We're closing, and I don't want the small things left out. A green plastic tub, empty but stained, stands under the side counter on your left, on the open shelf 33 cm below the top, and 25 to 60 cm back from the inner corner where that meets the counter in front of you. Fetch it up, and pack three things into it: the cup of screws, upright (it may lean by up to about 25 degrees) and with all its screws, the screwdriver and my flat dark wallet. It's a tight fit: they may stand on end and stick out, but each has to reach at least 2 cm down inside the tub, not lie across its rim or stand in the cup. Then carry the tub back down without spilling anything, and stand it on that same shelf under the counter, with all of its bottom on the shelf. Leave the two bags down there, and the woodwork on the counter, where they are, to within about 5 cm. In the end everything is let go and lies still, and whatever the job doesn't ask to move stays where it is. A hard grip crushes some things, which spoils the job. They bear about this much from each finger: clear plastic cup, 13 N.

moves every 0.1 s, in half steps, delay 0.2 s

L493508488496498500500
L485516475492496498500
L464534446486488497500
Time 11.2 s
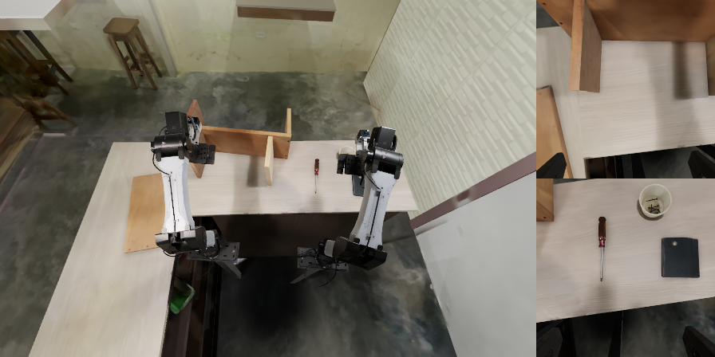C561 R580674357504588548600501490095 L442673368502587549600502493094

L450546420480482495500
L435558391476476495500
L430564377474472495500
L428574366472468495500
L430578365470468495500
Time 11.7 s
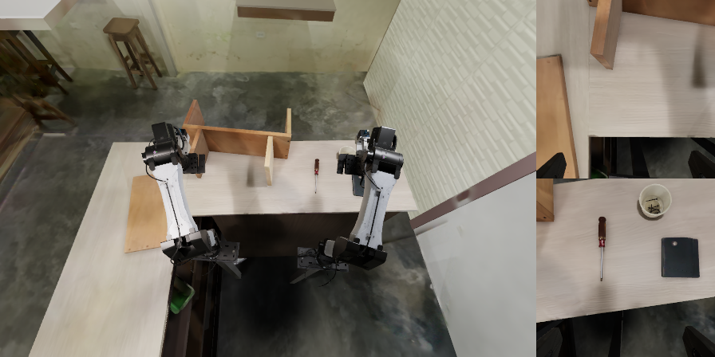C561 R580674357504588548600501490095 L428682354495592539599500512094

L434580365470466495500
L438580365468468494500
L441580359468468496492
L443578355468468496492
L445576351468470498489
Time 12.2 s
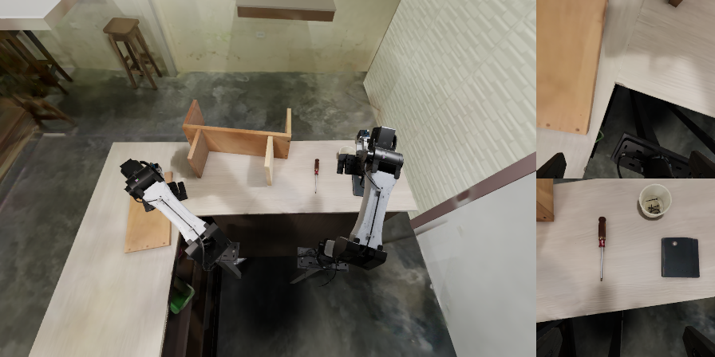C561 R580674357504588548600501490095 L413697329490597520591501540093

L447572349468472498493
L455570346470476497489
L459570342470478493493
L478568337470482491490
L494566336473484489493
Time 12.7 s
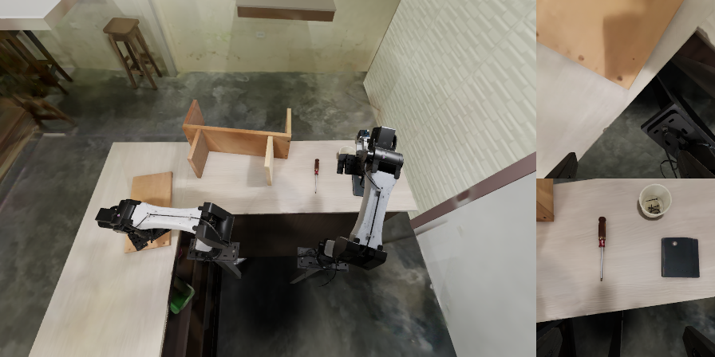C561 R580674357504588548600501490095 L401714295492600497573508568074

L524562339475486487489
L546560342475490483492
L577558357477494479488
L598556370481498475492
L623554394485502473489
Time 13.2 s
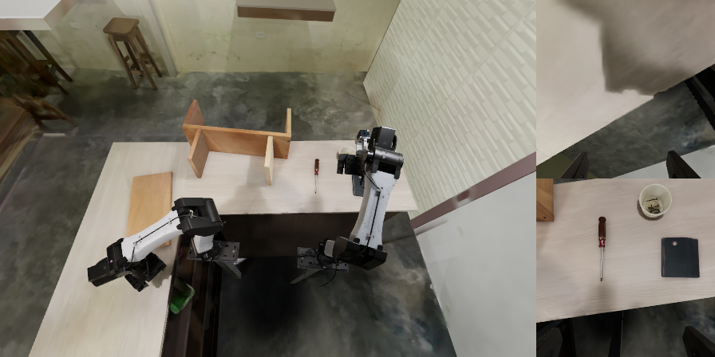C561 R580674357504588548600501490095 L404726266501599483560513579058

L638552410487506473493
L647558433491508472491
L649556445491510474494
L634572450493510474500
L620588452495508476500
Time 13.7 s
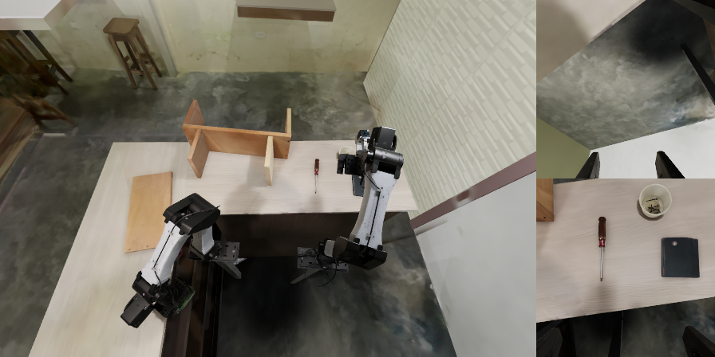C561 R580674357504588548600501490095 L431739246517596477553510584042

L578622458501508482500
L546646462506508490500
R512510509496496498500 L501658474506510504500
R521518517490494496500 L471660481503510518500
R546542538480490495500 L438652499500510538500
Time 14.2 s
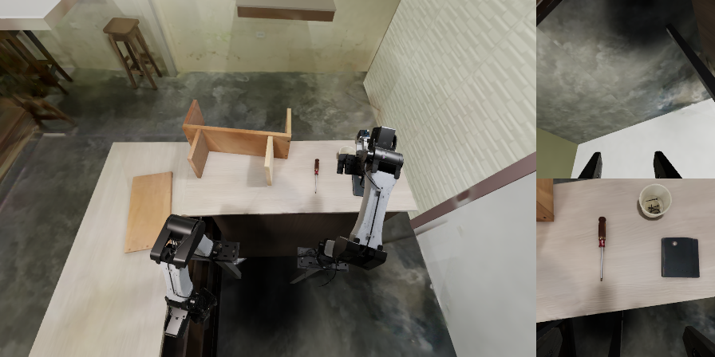C561 R580674357504588548600501490095 L451763243529594485553497585041

R567558555474488495500 L413646516501510556500
R591578568468488494485 L390622535504510574500
R603588573466486494485 L374604546508508586500
R609596573468484494480 L369570552510504593500
R613600571468484494487 L369548556514500595500
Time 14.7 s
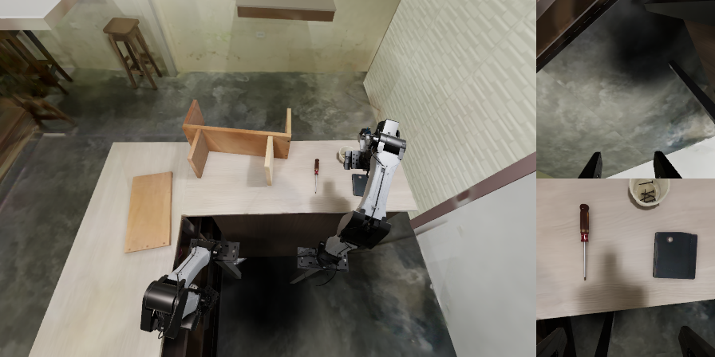C561 R591686367502595532600500493085 L441794249506600494556502583041

R609604563472484495490 L383524553518496587500
R607606561474484495500 L397510551520494581500
R596602551478486495500 L414498542521494569500
R588596548482488495500 L428494541521492561500
R560584537488490497500 L440490541522492551500
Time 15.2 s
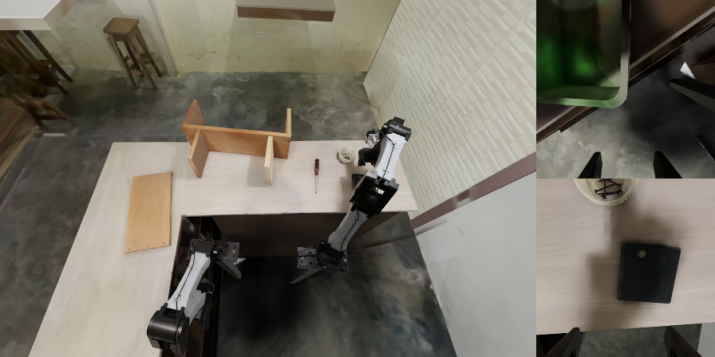C561 R614710382503599512600498499066 L423806259459591502551521584041

R539576530492492498500 L448490542524492545500
R515558517492494502500 L462490538522492535500
R505544512494496502500 L474494533521494525500
R502528506 L485494531517494517500
R500516502 L489492529515496513500
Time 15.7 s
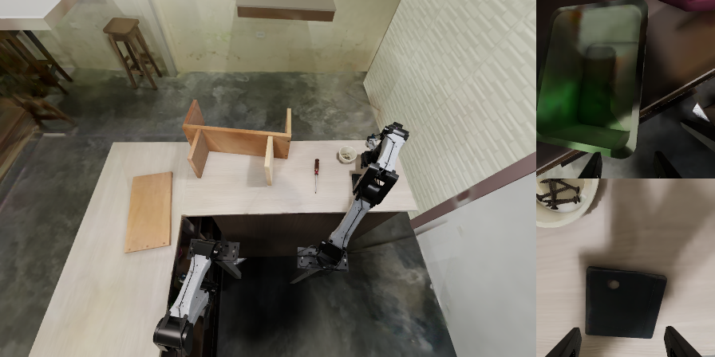C561 R624726389503600505600497502066 L414807263438579506543527586041

R498510498 L493492528516496511500
R498510496 L493492528516496509500
R498510496 L495492528516496509500
R496510494 L495492528516498507500
R496508494 L497494526514498507500
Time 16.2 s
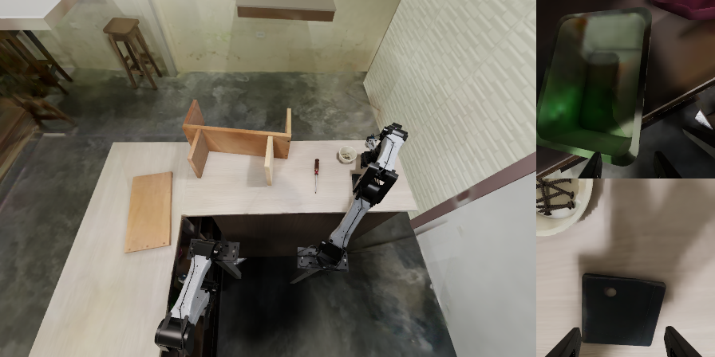C561 R624728390503600505600497502066 L413806263435576507541527587041

R498508496 L497496522512498505500
R498508496 L499498516508498502500
R498504498 L500498510
hold
R500496498
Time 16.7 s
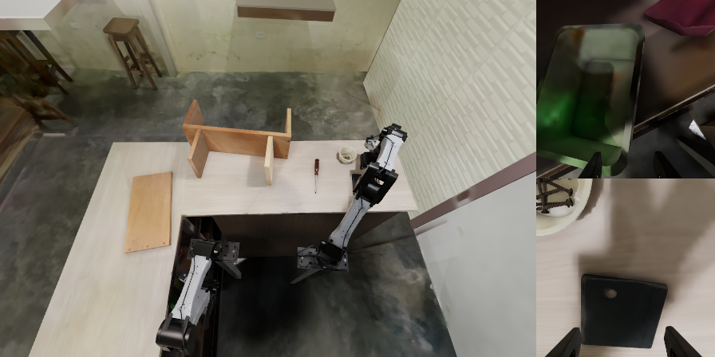C561 R624729390503600504600497503066 L412806266433573510539523589041

R500496498
R500496500
R500496500
R500496500
R500496502
R500496502
R500496502
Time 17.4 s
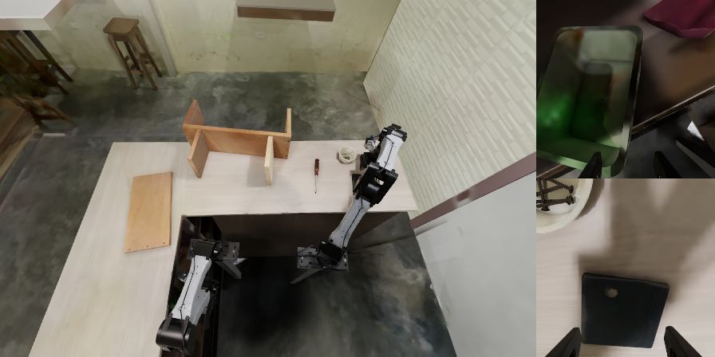C561 R624729389502600503600498503066 L412806267433573510539523589041

R502496502
R502496502
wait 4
R501510512504508502500 L494506502500506498500
R505520522506518502500 L486512507502514498500
R512536537508524504500 L472526507500522498500
R516552547510528506500 L462536504500526498500
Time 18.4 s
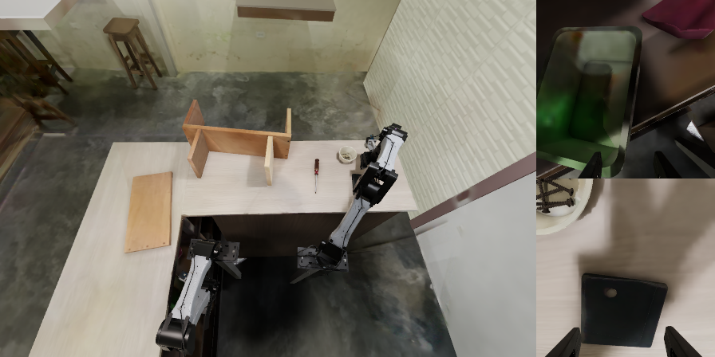C561 R624729390503600504600497502066 L412806267433573511540522589041

R514562541506522506500 L458546506500522498500
R507562530502516506500 L461550514502518498500
R503556520500510504500 L471546517502512498500
R501550516498506502500 L477538511500510498500
R499544512 L486524501
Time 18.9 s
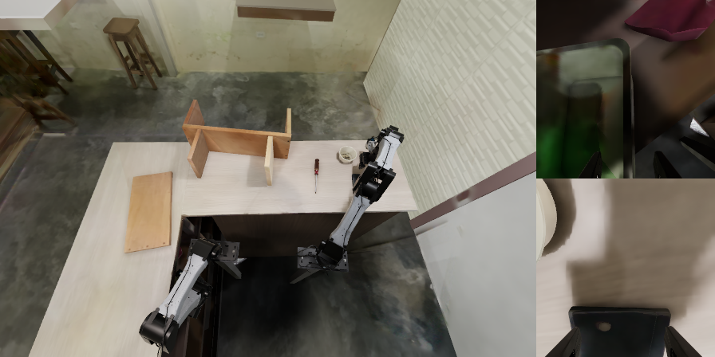C561 R627739395501600503600499491066 L403813270436573524555523580041

R501540512 L490516494
R500534510 L496510492
R498536508 L498510492
R494540502 L498510494
R492538498496502504500 L498510494
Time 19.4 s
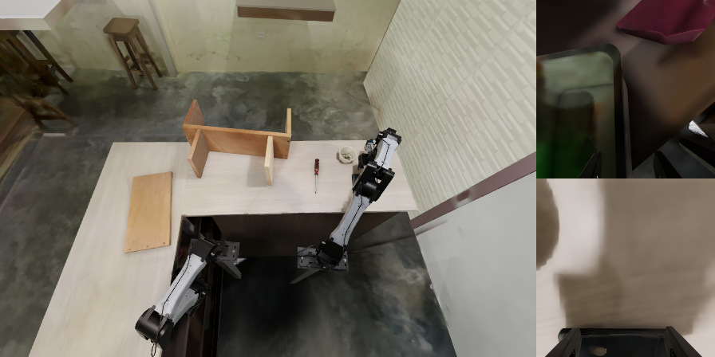C561 R628743396501600503599499490066 L402815271437573525557522579041

R492532498 L498508494
R494524500 L500506496
R494520502 L500504498
R494518502
R494518502
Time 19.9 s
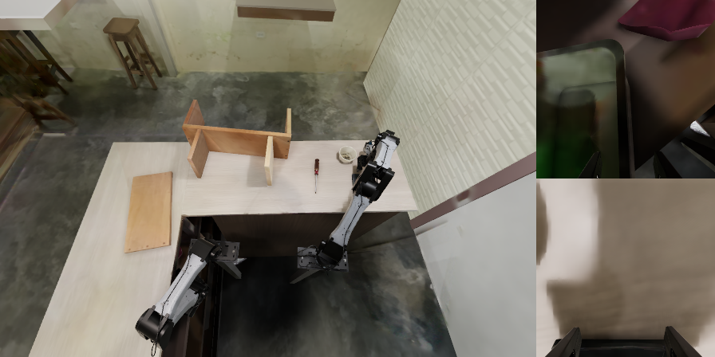C561 R627746395501600502599499490066 L402816270437573524557523579041

R494518502
R494518502
R494514500
R494510500
R496504500
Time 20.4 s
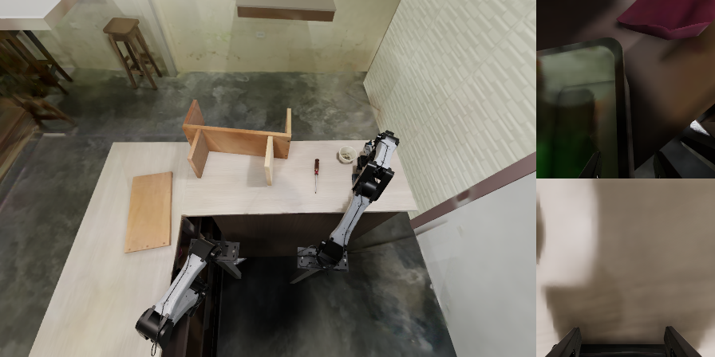C561 R627747396501600502599500489066 L402816270437574524557523579041

R496502500
R496502500
R496498494 L500500500500500500460
R496494490 L500500500500500500460
R497492482498498500500 L500500500500500500482
R497492474496496500500 L502502500500500500493
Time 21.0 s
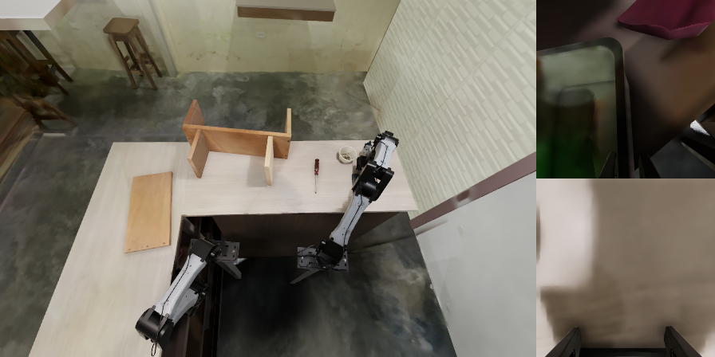C561 R627748396501600502599500489066 L402816270437574524557523579013

R500492466496494500500 L500500498500500500493
R500492458496492500500 L500500498500500500493
R500492452496490500500 L508490490498492500493
R500492450498490500500 L515480483498484502493
R505490446496490500500 L524468463498466500493
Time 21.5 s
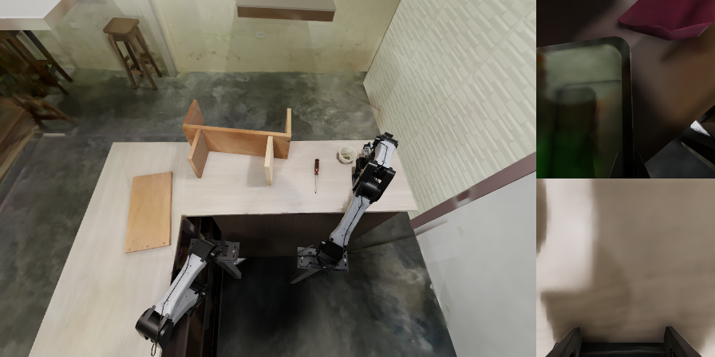C561 R625748393500600503600500491066 L402816270437574524557523579007

R507490442496490500500 L531460445500450500493
R507490442496490500500 L522462407498432502493
R507490438496490500500 L514466371494420504493
R505490440496490500500 L515470351490412504493
R505490440498490500500 L523470345492406504493
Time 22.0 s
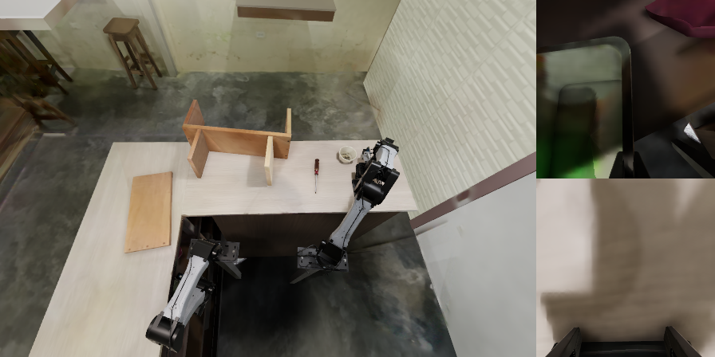C561 R624748384500600502600500496066 L408813263434575506529519594007

R505490440498492500500 L533472351492404504493
R505490440496492500500 L543474356494402502493
R505490444496492500500 L552478364494400502493
R503490446496492500500 L560484371496400502493
R502490450496492500500 L568486373494398500493
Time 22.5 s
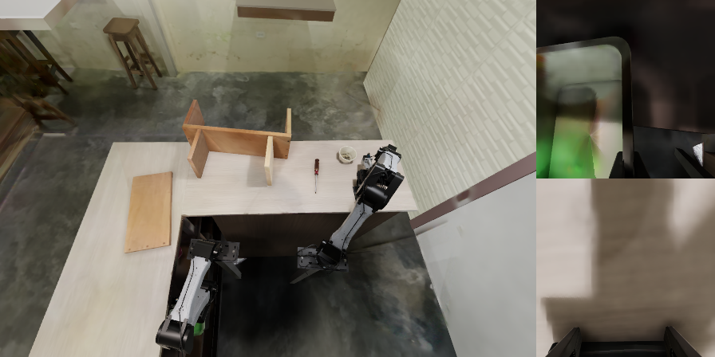C561 R624748376500600502600500500066 L414811240442576470475518595007

R502490452496494500500 L574490377494398498493
R500488456496496500500 L579488388494398498493
R500488454 L583484392492398496493
R500488462 L583468400490400496493
R501488470 L583454404490402494493
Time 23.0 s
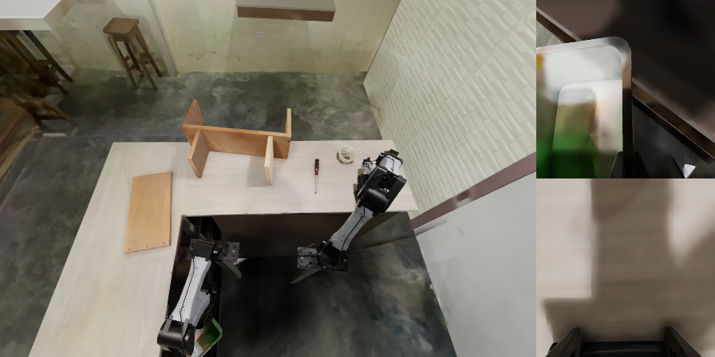C561 R624748370500600502600500503066 L426813224471579446427518566007

R503488476 L570416423490416494493
R503488478 L559386441490428494493
R503488478 L546364464492448496493
R501488482 L535360482494466496493
R501490488 L525376487494480498493
